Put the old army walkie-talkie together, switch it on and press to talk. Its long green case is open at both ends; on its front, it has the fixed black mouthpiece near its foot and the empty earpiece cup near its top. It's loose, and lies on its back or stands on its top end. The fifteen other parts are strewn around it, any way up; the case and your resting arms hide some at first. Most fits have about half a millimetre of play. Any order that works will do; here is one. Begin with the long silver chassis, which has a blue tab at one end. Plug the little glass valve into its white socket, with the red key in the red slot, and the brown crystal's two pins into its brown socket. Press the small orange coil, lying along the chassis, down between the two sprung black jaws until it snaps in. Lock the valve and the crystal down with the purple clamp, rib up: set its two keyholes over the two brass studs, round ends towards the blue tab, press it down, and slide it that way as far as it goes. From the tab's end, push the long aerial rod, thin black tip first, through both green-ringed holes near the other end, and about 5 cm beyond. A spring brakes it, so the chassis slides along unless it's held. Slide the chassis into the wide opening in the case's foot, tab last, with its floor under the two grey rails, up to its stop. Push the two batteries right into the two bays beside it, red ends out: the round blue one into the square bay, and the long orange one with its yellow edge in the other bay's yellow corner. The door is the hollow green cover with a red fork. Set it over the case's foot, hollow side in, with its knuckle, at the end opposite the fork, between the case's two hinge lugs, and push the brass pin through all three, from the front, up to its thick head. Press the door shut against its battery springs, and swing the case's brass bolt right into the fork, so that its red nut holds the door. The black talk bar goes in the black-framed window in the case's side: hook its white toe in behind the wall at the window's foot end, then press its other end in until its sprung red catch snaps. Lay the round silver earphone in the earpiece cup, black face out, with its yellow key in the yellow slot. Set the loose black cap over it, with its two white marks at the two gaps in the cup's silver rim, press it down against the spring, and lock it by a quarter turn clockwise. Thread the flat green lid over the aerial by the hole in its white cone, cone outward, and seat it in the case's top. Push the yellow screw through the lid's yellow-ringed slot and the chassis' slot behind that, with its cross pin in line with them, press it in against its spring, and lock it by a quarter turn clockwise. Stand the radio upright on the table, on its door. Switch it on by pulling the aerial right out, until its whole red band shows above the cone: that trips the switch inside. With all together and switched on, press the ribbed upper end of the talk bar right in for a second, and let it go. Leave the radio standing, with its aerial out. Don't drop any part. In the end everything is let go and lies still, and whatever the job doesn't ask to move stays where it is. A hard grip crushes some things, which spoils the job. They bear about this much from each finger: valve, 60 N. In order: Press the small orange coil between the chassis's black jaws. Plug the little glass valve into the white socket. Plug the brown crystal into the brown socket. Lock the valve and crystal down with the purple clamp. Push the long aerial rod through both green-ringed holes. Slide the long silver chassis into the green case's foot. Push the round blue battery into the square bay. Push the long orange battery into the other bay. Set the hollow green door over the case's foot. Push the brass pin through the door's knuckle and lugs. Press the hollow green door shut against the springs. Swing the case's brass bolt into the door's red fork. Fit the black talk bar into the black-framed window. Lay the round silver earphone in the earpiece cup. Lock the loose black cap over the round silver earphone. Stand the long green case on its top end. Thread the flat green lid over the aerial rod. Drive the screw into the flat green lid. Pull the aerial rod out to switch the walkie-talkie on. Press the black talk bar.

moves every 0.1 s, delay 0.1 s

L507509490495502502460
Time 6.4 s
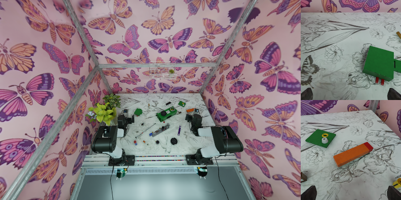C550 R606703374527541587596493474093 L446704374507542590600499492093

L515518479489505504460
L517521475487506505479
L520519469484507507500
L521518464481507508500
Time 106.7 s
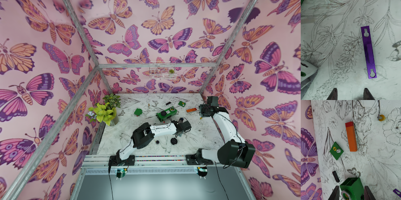C550 R609675367510582557507556418033 L559707337518590540587504452033

L518500501504491497500
L512500500504492498500
L511499501504493499500
L509498501503493499500
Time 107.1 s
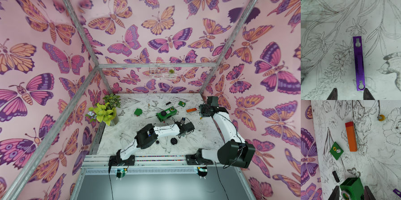C550 R609675367510582556507556417033 L564708337518589543590502457033

L509498501503494499500
L508499500503494499500
L508499499503495499500
L505498499503496500500
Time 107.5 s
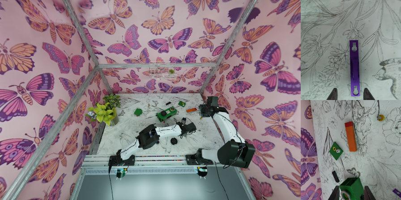C550 R609675367510582556507556417033 L566709337517588544592502461033

L503497499503497500500
L501495500502497500500
L502495500502498500500
L502495500502498500500
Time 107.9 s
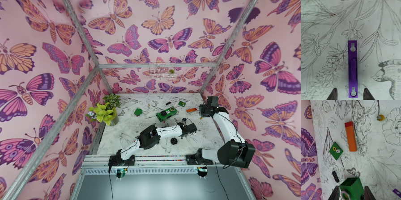C550 R609675367510582556507556417033 L567710337516588545593502462033

L502496500
L501497499
hold
hold
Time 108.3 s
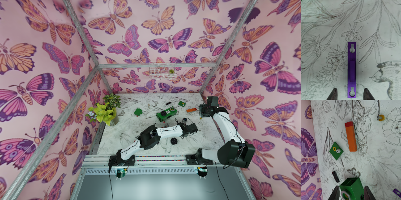C550 R609675367510582556507556417033 L567709337516587546593503463033

hold
hold
hold
L502508506
L503515510
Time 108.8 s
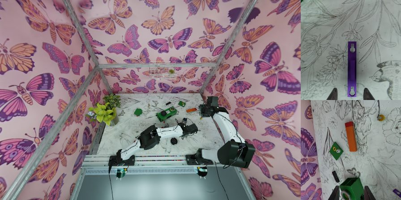C550 R609675367510582556507556417033 L567709337515587547593503464033

L504516511
L505516512
L506511513
L507507513501500497500
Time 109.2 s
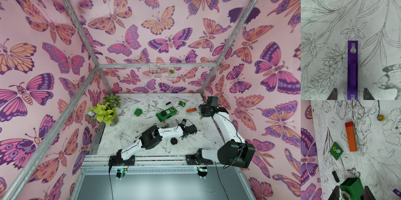C550 R609675367510582556507556417033 L568715338513588546593505464033

L506505511501500497500
L506505509
L505505509
L504506510
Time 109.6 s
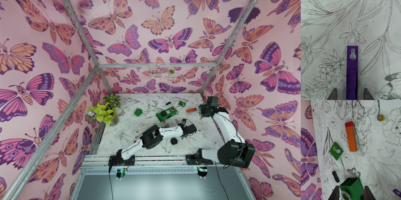C550 R609675367510582556507556417033 L569717340514587547594504465033

L504506510
L504504509
L503502508
L503500506
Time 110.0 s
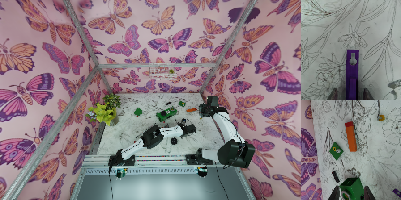C550 R609675367510582556507556417033 L569719341514587547594504465033

L503499505
L502499505
L502499505
L501499505
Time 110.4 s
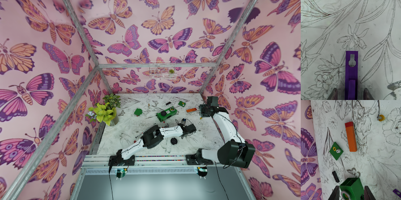C550 R609675367510582556507556417033 L570719342515587547594503465033

L501500503
hold
L501500498
L501501497
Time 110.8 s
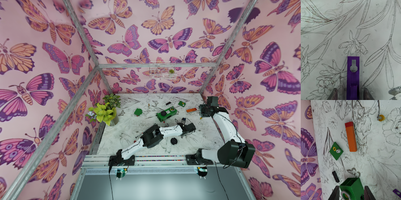C550 R609675367510582556507556417033 L570719343515586548594503465033

L500501497
L500501498
L500500498
hold
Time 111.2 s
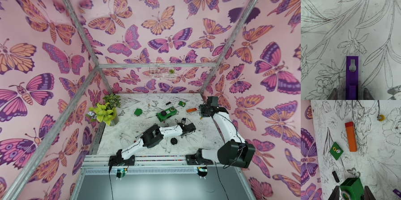C550 R609675367510582556507556417033 L570719343516587547593502464033

hold
L499500499500500500467
L499500500500500500467
L499500500500500500487
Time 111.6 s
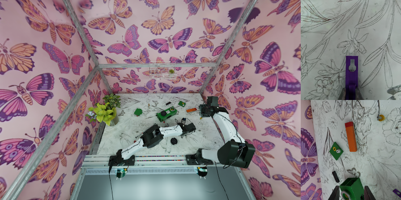C550 R609675367510582556507556417033 L570719343516587547593502464010

L499501500500500500494
L499501499500500500494
L499501499500500500494
hold
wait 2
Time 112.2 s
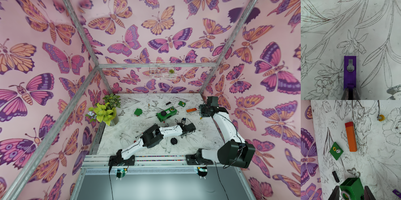C550 R609675367510582556507556417033 L570719343516587547593502464007

hold
L492487500500502501494
R501500500 L484474499500505501494
L483471498500506501494
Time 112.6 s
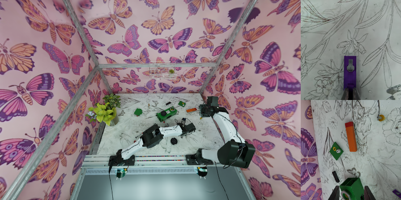C550 R609675367510582556507556417033 L568719342516587547593503463007

R487506497496497501525 L480460500500508499494
R473511494492494503525 L480452502501509497494
R463516491489491504513 L478447502501511496494
R460519489486491504500 L479444502502512494494
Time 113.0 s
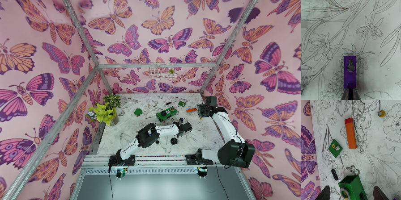C550 R603676366507583555511554416057 L558713341515589543590506456007

R462521488485491504500 L479446501502514494494
R463521488485491504500 L476451500502515495494
R474514491488494503500 L486462501502512495494
R471513491488494504500 L483467500502513495494
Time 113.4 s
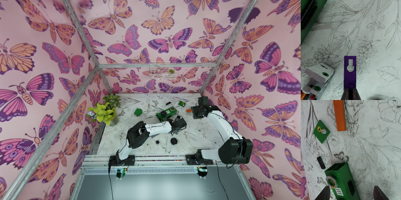C550 R592682363500590544518544412057 L548701340522589541584504446007

R466514491487493505500 L479470499502515495494
R461516489486491505500 L473471498502515496494
R459518487484491506500 L471470500502517494494
R459518486484491506500 L472474499503519493494
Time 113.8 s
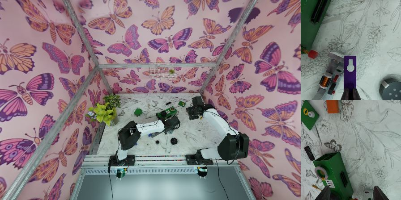C550 R582686361494594535524535410057 L537698339526589536577504436007

R460517486484491506500 L472481497502519494494
R458518485483490505500 L473489497503520494494
R457518484483490505500 L475494498503520494494
R459517485483491505500 L477496498503519494494
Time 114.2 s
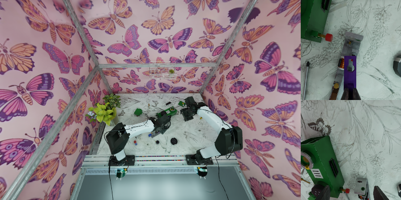C550 R570691358488597522533525409057 L523699337531590530566503424007

R460518483483491505500 L483496500504518493494
R461517483482492505500 L488495500504517492494
R462516482483492505500 L492495500504515492494
R473512485486494504500 L500490502504511493494
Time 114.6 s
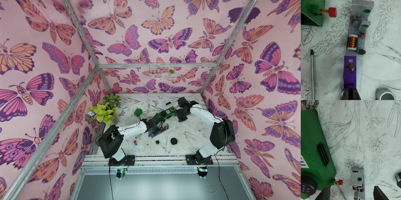C550 R558696356482598508541515410057 L513704336535590525555501417007

R478510485487495503500 L507488504504508493494
R481508486488496502500 L510488505504506493494
R479508487488495502500 L508490505504504493494
R481509487489496502500 L507491504503503494494
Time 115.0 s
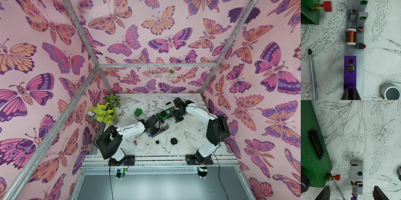C550 R552698354480598502546511412057 L512705336538590523550501414007

R485508487489497501500 L508489505503502494494
R488507488490497501500 L508488505503502494493
R488506489490497501500 L507489505503502495493
R489507488490497501500 L507490505503502495493
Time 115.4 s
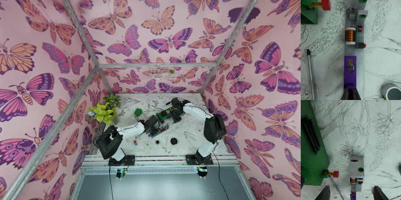C550 R548699354479598497548508413057 L512706336539589524549501413007

R489507488490497501500 L506491504502501495493
R490507488491497500500 L506491504502501496493
R493505489492498500500 L505490503502501496493
R495504489493499500500 L505490503501501496493
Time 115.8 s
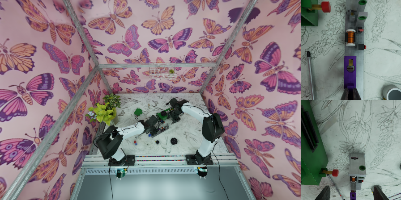C550 R546700353478597495549506413057 L512706336540589524549502413007

R497503490493499500500 L505490503501501496493
R497503490493499499500 L505490503501501496493
R497503490493499499500 L505491503502501497493
R498503490493499499500 L505491503502501497493
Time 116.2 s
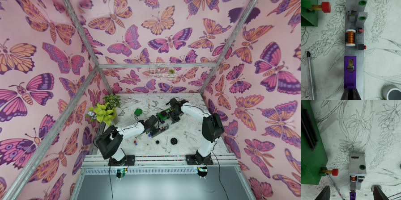C550 R546700353478597494550506413057 L513706336541588523549501413007

R498504492494499500500 L504492503502500497493
R500503494495500500500 L504493503
R500501496 L503495503
L502497502
